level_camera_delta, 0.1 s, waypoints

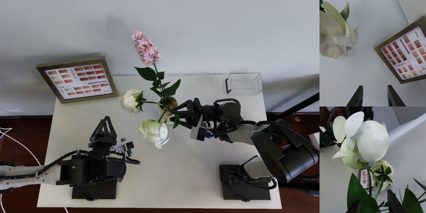R 19 688 197, -99 -12 -8, 6 -86 51, 35. L -222 684 177, 1 11 99, -60 80 -8, 35. Camera 910, -4 95 32, 100 4 0

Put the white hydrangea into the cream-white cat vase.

R519501499488505498501 L499500499499501501501
